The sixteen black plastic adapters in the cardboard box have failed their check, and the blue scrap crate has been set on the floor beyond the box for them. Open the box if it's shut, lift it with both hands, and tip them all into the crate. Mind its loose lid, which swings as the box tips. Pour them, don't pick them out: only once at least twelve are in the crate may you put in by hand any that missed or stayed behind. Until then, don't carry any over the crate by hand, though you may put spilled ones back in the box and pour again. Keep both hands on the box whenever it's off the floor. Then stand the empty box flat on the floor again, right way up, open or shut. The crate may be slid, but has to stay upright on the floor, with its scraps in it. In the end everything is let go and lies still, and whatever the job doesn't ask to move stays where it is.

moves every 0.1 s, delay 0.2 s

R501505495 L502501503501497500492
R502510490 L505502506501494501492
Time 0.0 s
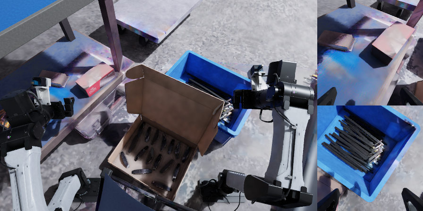C559 R584646348503586551600498497094 L407648349499558582600503498095

R502517481499502500492 L518506509501496501483
R503517476500502500492 L527508510502499500487
R503515477500502500495 L527506509504500500493
R503515478500502500494 L527505508504501500490
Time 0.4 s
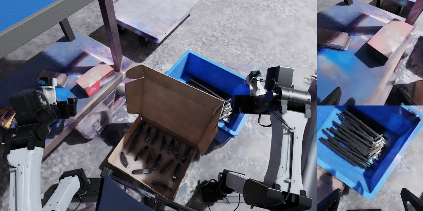C559 R584652342503588547600499495087 L414652351501560580600504496075

R501517479499502501494 L530503507505503499490
R501520477498503501500 L534503507505505499494
R500513484 L523501506504503499500
R500513483499502501494 L524501505504503499494
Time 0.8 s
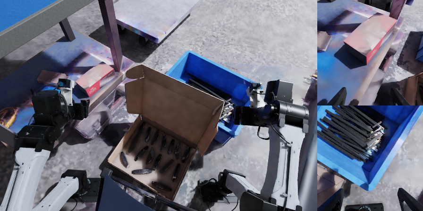C559 R585659333505590543600499491082 L426656351508560580599504487066

R499515481498503501494 L528503504504504498494
R499521475496504502500 L538508503503507498500
R499515480497503501500 L528507504503505498500
R499514479497505501494 L526504504503504498500
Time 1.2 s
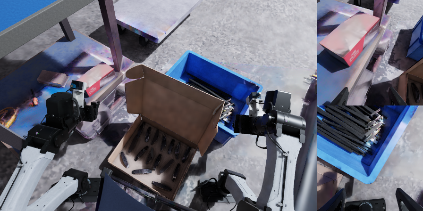C559 R585664327505591541599500488076 L437658351516559579597504478060

R497517475495506502494 L530505503503505498500
R497522469493508502500 L539506501503507498500
R497517475494507502500 L529505502503505498500
R497516475494509502494 L528505502503505498500
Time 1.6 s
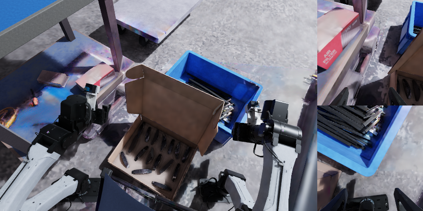C559 R584670320506592538599501484071 L448662350524560577595503468060

R496517473494512502494 L530504501504506498500
R495521468492514503500 L540506499504508498500
R495516473493512502500 L532505500503506498500
R494512478494511502500 L531504503503506497500
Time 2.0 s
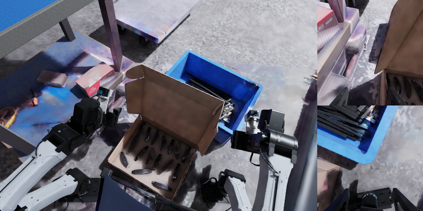C559 R583675313508594534597501475065 L459665348531560574591503459060

R492511480495510501500 L533503505503506497500
R491512479496511501500 L541505505503509497500
R494510481496510501500 L534504503503508498500
R495508484496510501494 L534503507503507498500
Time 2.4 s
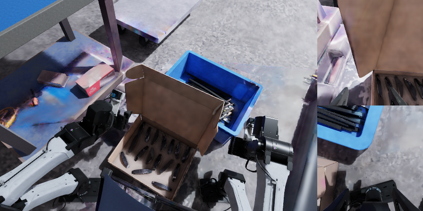C559 R580678307508595530595502468065 L470669347538560570587503450060

R495506488497508500494 L537503510502508498500
R492506488497506500500 L543506512501510499500
R492505488498507500500 L544505518501509499500
R493505488498508500500 L544499523502509499500
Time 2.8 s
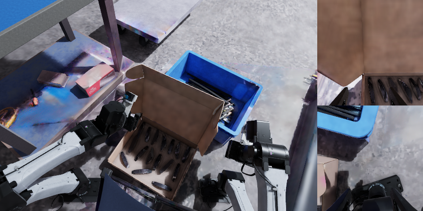C559 R577680305508596528593502464060 L479676349541563566583504445060

R496504490498508500500 L537494521503507498500
R496504490497508500500 L534494524503506499500
R495503491497508500500 L531496525502505499500
R492503490497507500500 L531496531501504499500
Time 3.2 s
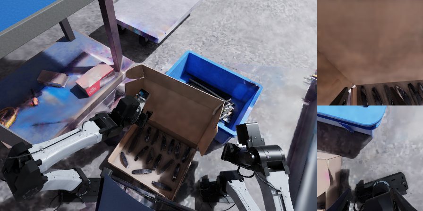C559 R574681303507596527592504462060 L489680354543566562580505440060

R491503491497508500500 L530497534501504499500
R491502492497509499500 L523498532500502500500
R491502493496510499500 L516499531500500501500
R491501495496510499500 L498504511496498503500
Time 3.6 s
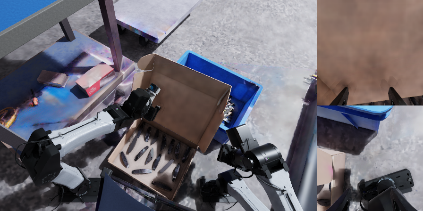C559 R569682302504596527593506463060 L499681363544568559578504438060

R490499496497511499500 L483511492492497506500
R493497498498509499500 L477514483491497506500
R492495498499509499500 L471512475491497506500
R491493500499509500500 L467509470491496505500
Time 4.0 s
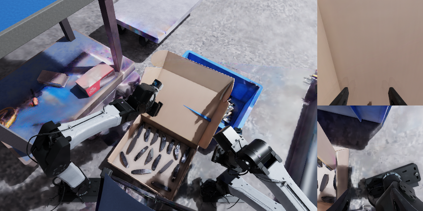C559 R563683300504598522592505460060 L498684364539573556579505439060

R487492499499507500500 L465508466491496505500
R491492500499506500500 L472505473492496504500
R486492500499505500500 L472507472492496505500
R480491500498505501500 L470509470492496505500
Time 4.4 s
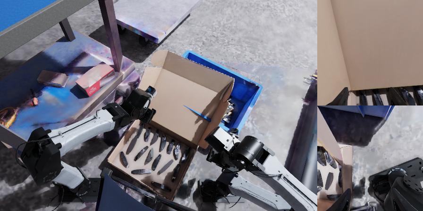C559 R559682300504598519590505456060 L489687355534579551580504440060

R473490499497504502500 L466511465491496506500
R467492500496504503500 L464509464491496506500
R463493499496504504500 L465508464492496506500
R461494498495504504500 L465510463492496506500
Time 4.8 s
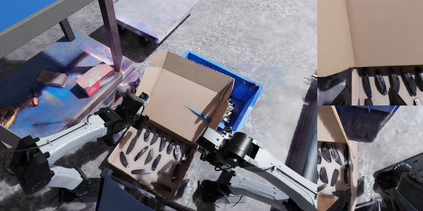C559 R552680300504599516589504455060 L480689346528584546582504442060

R460498497495504505500 L464512462491496507500
R461502496494504505500 L464512462491496507500
R462505495494504505500 L464512463491497507500
R470512494494504504500 L465512463492497507500
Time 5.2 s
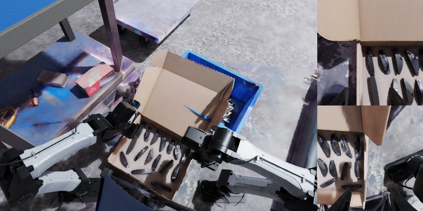C559 R539681300502599511589504454060 L470692336523589540583503444060

R479515493495504504500 L468512466492497506500
R487518493496503502500 L472511469493497506500
R493519492496502500500 L475510474494497505500
R495514494496502500500 L481508480495498504500
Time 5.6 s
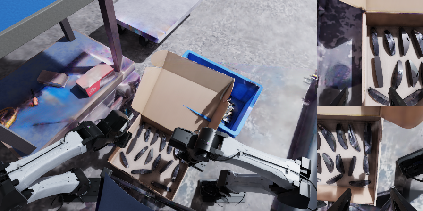C559 R531686299498600506587505451060 L461694326519592535584503446060

R500512494497501499500 L483507484496498504500
R504512494497501498500 L486506486497499503500
R508512494497501496500 L487506486497499503500
R508510494497500496500 L488505487498499502500
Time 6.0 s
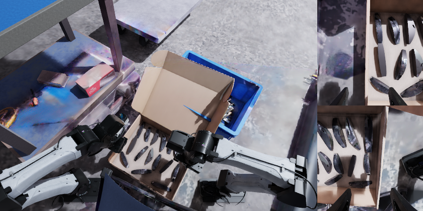C559 R530690298497600504587504451060 L457695322516593532585504447060

R508509494498500497500 L489505488
R508509494498500496500 L489505488498499502500
R509509494498500496500 L489505489498499502500
R507506494498500497500 L490504490498499502500
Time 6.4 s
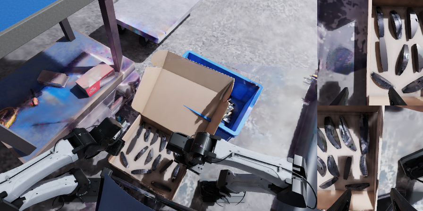C559 R531693297500600503587501450060 L455696319516593532585503447060

R506504495 L492504492498499502500
R505502496 L494504494498499502500
R505501496 L495504495
R505501496 L495504495
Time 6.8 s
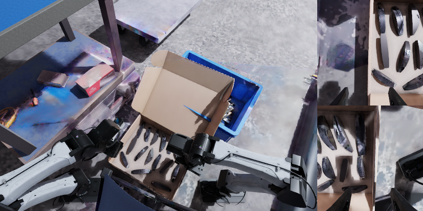C559 R532695296501600502587500450060 L453696318516594531585503447060

R506501496 L495504495
R505500496 L496503496
R505500497 L497502498
R504500497
R504500498
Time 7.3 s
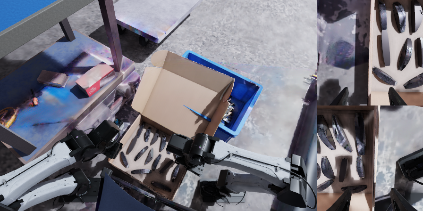C559 R532695296501600501587500451060 L452697317514594530585503448060

R503500499
hold
hold
hold
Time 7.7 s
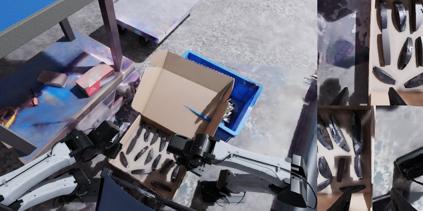C559 R533695295502600501587498450060 L452697317514594530585504448060

hold
R496508510502497504500 L508504508503500497500
R492516520504494507500 L516509515506501494500
R494524522504496507500 L515518514505501495500
R494525520504498506500 L512521511504501496500
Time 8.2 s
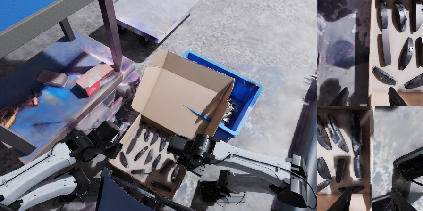C559 R534697296502600501587498451060 L453699317515594531585503448060

R494523515503499505500 L508521508503501497500
R493518513503499504500 L507516507503501498500
R494514510502500503500 L505512505502501499500
R495512507 L504508504501501499500
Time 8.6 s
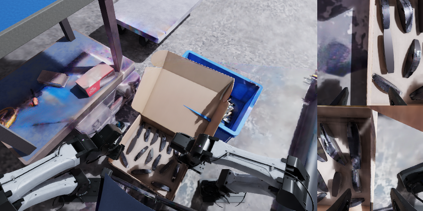C559 R536705300501600502587500451060 L453707318516594531585503448060

R498511504501500500500 L502507502500501500500
R499510503 L501507501
R500509502500500499500 L501508500499501501500
R501509502499500499500 L501508499
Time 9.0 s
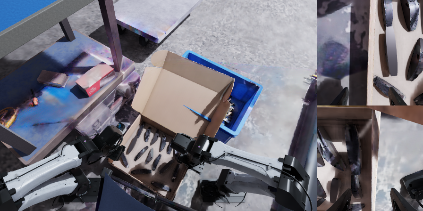C559 R536708300501600502587500450060 L453709318515594531585503448060

R501509501 L501508499499501501500
R500507502500500499460 L501505501500501501460
R499505503500500500460 L502503502500501500460
R497503504500500500460 L503501503500501500460
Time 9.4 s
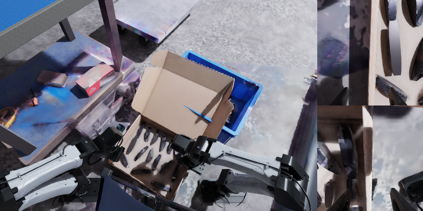C559 R537710299502600501587498450041 L452712317514595530585504448042

R497503504500500500478 L503501503500501500479
R499503503500500499492 L502501502500501500492
R501502502500500499495 L502500502500499500495
R501502502500500499495 L502500502500499500495
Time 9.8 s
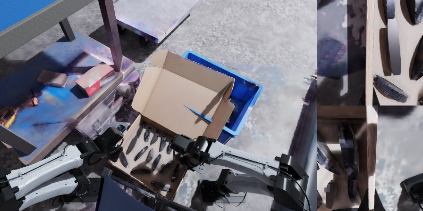C559 R536710300501600501586500450005 L453712317514594529584504446007

R501502502500499499495 L502500502500499500495
R501502502 L502500503
R501503502 L502500503
R501502502 L502499503
R501502502 L502499503
R501502502 L502499503
R501502501 L502499503
R501502502 L502499503
R501502502 L502499503
R513494496498499494495 L491495495497498504495
R524485491495499488495 L480491487494497509495
R526483490495499487495 L478491485493496510495
R527467493498497487495 L477473488497495510495
R528454498502496486495 L475458492501493511495
R515447508507496493495 L489444502507495505495
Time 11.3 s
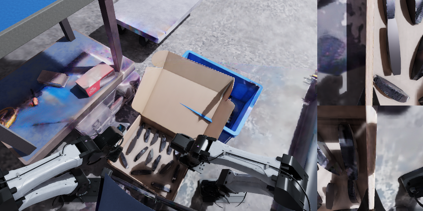C559 R536707298502600498587497450005 L452709315514595526584503446007

R501448517511497500495 L503440512512497498495
R501466515510498499495 L502460512511498499495
R501481511507499499495 L500476510508498499495
R500491508505499500495 L500486507506498499495
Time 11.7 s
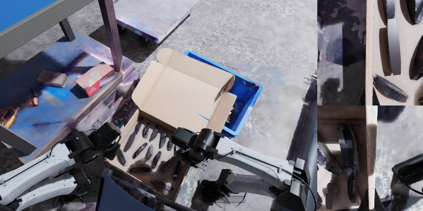C559 R537692301502600503587500452005 L453693316513594532585505448007

R500493508505499500495 L500488507505498499495
R500493508505499500495 L499488507505498499495
R500493508505499500495 L500488507505498499495
R500493507505499500495 L500489507505498499495
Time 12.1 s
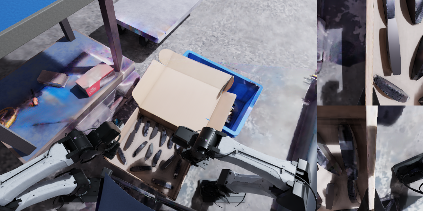C559 R537692301502600503588500452005 L453693316513594532585506448007

R500495506504499500495 L500491506504498499495
R501497503 L500495504503499499495
L501497502
hold
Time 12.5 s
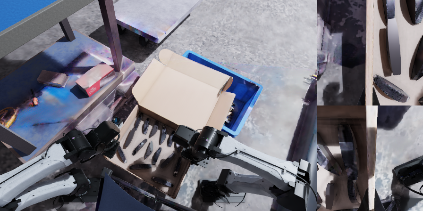C559 R537690303502600507588502452005 L452690317513592536586508449007

hold
hold
hold
R512487502502496494495 L491487501502496504495
R525473504504492488495 L480475501505493509495
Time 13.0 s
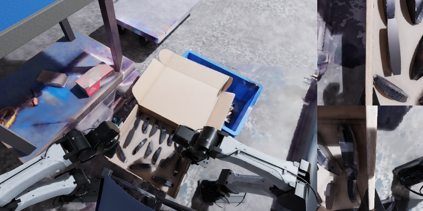C559 R537690303502600508588502452005 L452690317513592536586508449007

R525457514508488489495 L485454509510493509495
R526450522510485489495 L489445516513494509495
R524450528510484491495 L498443525514496508495
R521453531510483492495 L506446530515498506495
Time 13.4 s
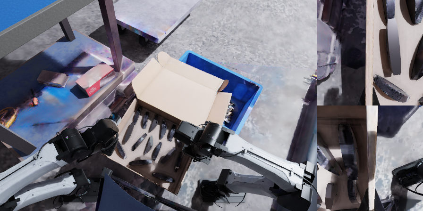C559 R538677308501598518589507456005 L453676320512588546587513453007

R519459534510482494495 L511450535514500506495
R517461537510482496495 L515452538514501506495
R516463541509482497495 L518453543513502506495
R513463545510481498495 L520454546513502506495
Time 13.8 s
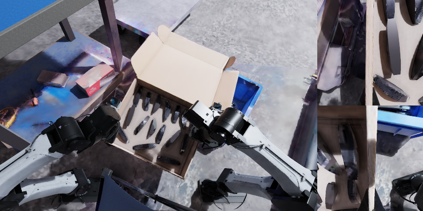C559 R543661321500594533591514460005 L458657330510580559588520458007

R513463548510482499495 L521455549513502507495
R513464551510482499495 L523457550512502507495
R514464554511484500495 L524457553513502507495
R512465557512485501495 L524459554513502507495
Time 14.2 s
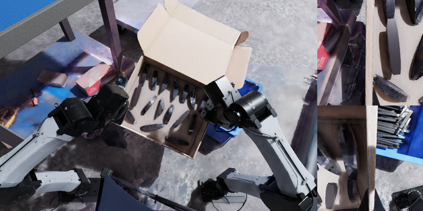C559 R552647337499590544591519463005 L467642344509573568589525461007

R509471553512487501495 L521465548513502507495
R505475549512488501495 L519471543512502506495
R503478546513490502495 L517475539512502506495
R500482538511490502495 L514480532510503506495
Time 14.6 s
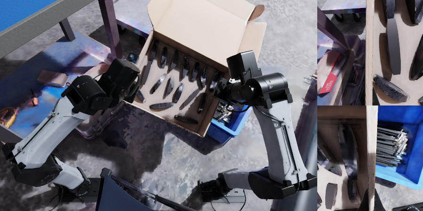C559 R560637352499585553591523465005 L475630358508565575588530464007

R500481540514491502495 L517480533512503505495
R502478544516492502495 L520478536514504504495
R505473550519493503495 L524474541516504504495
R502475545518493502495 L521477536514504503495
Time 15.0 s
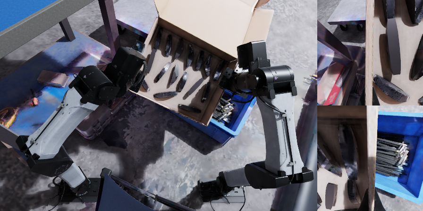C559 R564633360498580559590527467005 L479625366508559580588534467007

R503474546520494503495 L523475536516504503495
R505473547522496503495 L525473536517505503495
R508470553525497504495 L529469540520505502495
R511472555527497504495 L532469543522505502495
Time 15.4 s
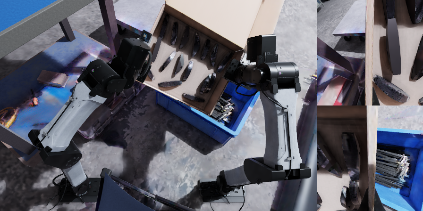C559 R569628368498573568590531469005 L484618374509549586587538469007

R513472556528498504495 L534469543523506501495
R510473548526498504495 L531471536521506500495
R513468545529500504495 L533466535524507500495
R515465545532501505495 L535461534527507500495
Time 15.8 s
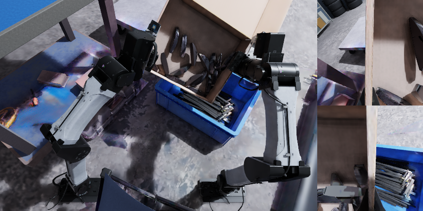C559 R575626379499562578588537472005 L490613386510536593586544474007

R519465544535502505495 L537460535529508500495
R522464543536504504495 L539461534531509500495
R522463539537504504495 L538464530531510500495
R523462535537505503495 L538465527531511499495
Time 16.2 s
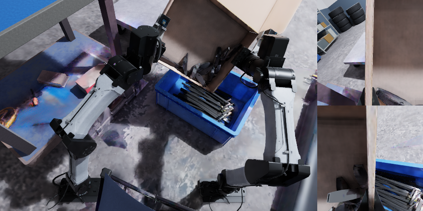C559 R581625388500546589586546476005 L497607395512518598583552480007

R524460530537507502495 L537466522532512499495
R525458525538508502495 L537466518532513499495
R524455519539509501495 L534465512533514498495
R525453513539511500495 L533464508534515497495
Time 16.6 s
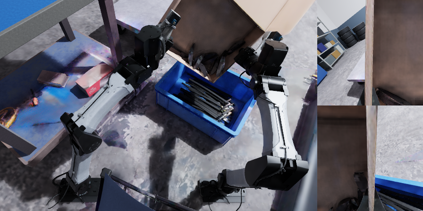C559 R587625396504527596583553482005 L505603404517498598580558487007

R525449504540513498495 L530464501536516495495
R525446497541514497495 L527462495537517494495
R521446489541515496495 L521462488538517493495
R519445481541516495495 L515462481538517492495
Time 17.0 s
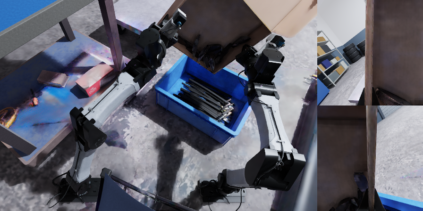C559 R592623400513505599581557487005 L511599410526476594579561494007

R514445475539515494495 L509464475537517491495
R511447470538515493495 L505467470536516491495
R507451469534513493495 L502472470533515491495
R505456468531511493495 L501477470530513492495
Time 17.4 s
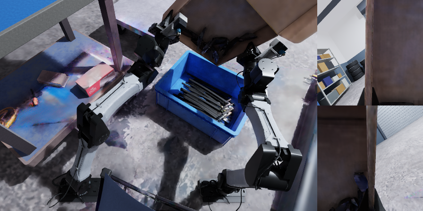C559 R595618397522480595583555492005 L514594410533454582582558499007

R503460470528509493495 L500482471526511492495
R501465471525508493495 L499485472524510493495
R500467473523507493495 L499488473522509494495
R499470474522506493495 L499491475520509494495
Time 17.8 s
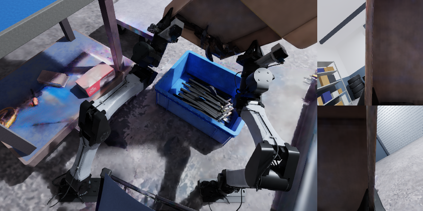C559 R595611392527461588586552496005 L514590406536437569585553504007

R499474475520505494495 L499494477519508495495
R498478477519505494495 L500497479517508496495
R498481479517504495495 L501500482516507497495
R497484481516504495495 L501502484515507497495
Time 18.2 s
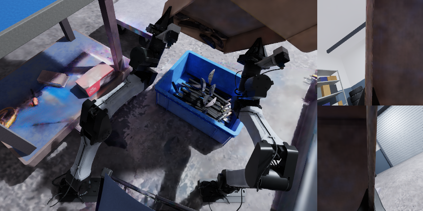C559 R594604386528447580588547500005 L512585401534426558588547508007

R498486483515503495495 L502503486514506498495
R498488484514503496495 L502504487513506498495
R498489484514502496495 L503505488512506499495
R498490484514502496495 L503505488512505499495
